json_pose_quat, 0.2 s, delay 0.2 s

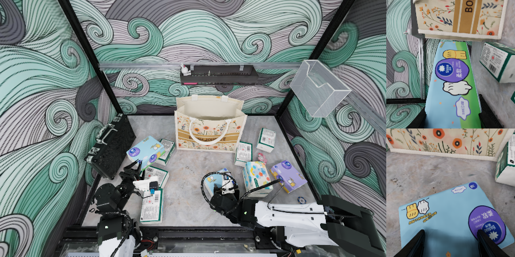R 207 -83 64, 81 11 -58, 11 -99 -3, 67. L 245 279 204, 96 -28 -10, -11 -2 -99, 49. Camera -58 59 802, 65 0 -76, 0 -100 0
{"right": {"position": [0.207, -0.083, 0.064], "rotation": [0.039, -0.888, -0.043, -0.456], "gripper": 0.067}, "left": {"position": [0.245, 0.279, 0.204], "rotation": [0.389, -0.460, 0.580, -0.549], "gripper": 0.049}}

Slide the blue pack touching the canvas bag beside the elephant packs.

{"right": {"position": [0.207, -0.098, 0.125], "rotation": [0.040, -0.894, -0.058, -0.442], "gripper": 0.069}, "left": {"position": [0.245, 0.282, 0.226], "rotation": [0.424, -0.436, 0.567, -0.556], "gripper": 0.010}}
